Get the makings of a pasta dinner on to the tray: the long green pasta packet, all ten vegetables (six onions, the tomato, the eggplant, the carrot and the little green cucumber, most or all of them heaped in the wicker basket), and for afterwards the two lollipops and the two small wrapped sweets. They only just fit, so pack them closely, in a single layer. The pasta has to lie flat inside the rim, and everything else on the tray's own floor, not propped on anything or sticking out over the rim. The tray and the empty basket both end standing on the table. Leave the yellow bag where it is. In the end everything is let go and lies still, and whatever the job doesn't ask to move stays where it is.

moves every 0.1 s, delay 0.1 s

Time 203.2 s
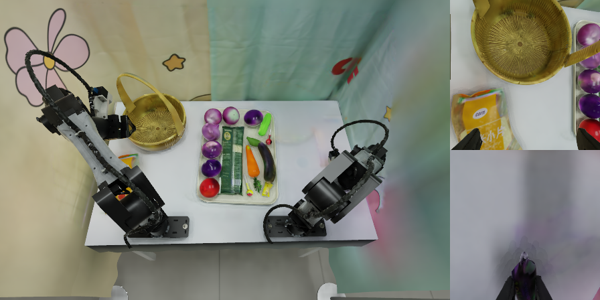C560 R606717337508600506598491517019 L426664364523584550597474499084

R501494500
R501494500
R502494501
R502496501
R502498500
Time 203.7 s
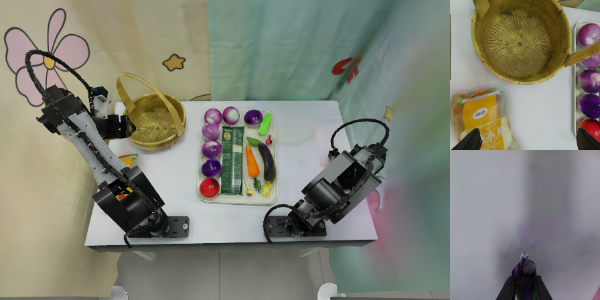C560 R606716337507600506598492518019 L426664364523584550597474499084

R501499498
R501500498
hold
hold
hold
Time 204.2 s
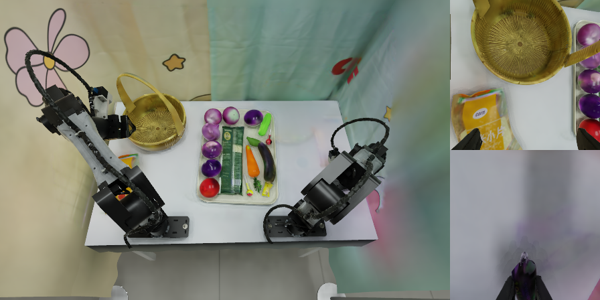C560 R606716337508600505598491518019 L426664364523584550597474499084

hold
R495494504
R490487508500498500500
R475480521500495501500
R462477530500493502500
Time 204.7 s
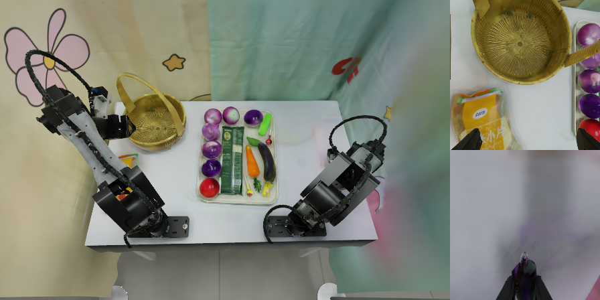C560 R604714339509599505597490520019 L426664364523584550597474499084

R446481539499492504500
R437486542498492505500
R435491544497493505500
R436494545497494505500
R438496546497495505500
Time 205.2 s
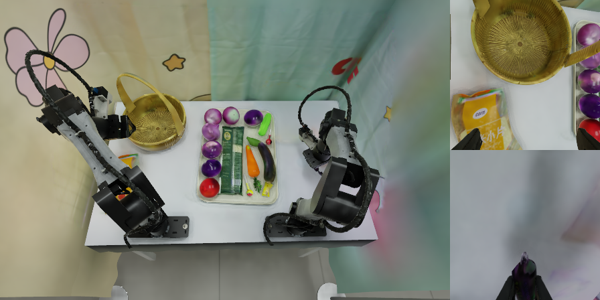C560 R581706358505600508591492541019 L426664364523584550597474499084

R438495549498494505500
R437496551499493506500
R436497552499491507500
R436502550499491507500
R435506549499490508500
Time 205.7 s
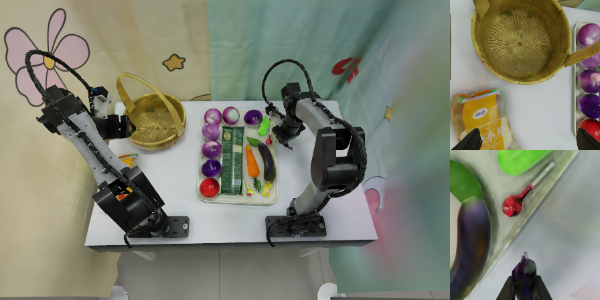C560 R556703381499600509583496556019 L426664364523584550597474499084

R441514539499491508500
R448520532498492507500
R465522520498496506500
R476522515499498505500
R487516508500499504500
